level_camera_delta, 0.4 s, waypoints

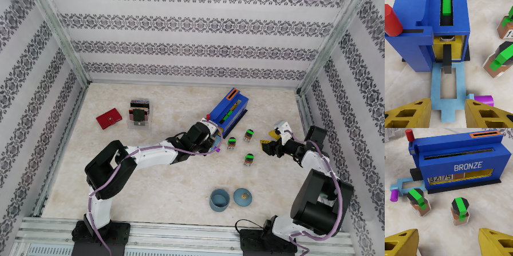R 304 814 467, -61 46 65, 73 2 68, 50. L 69 862 491, 46 65 60, 78 1 -62, 27. Camera 954, 1 85 53, 100 -1 0

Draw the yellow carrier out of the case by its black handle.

R500462390448552471501 L507495509504499495499
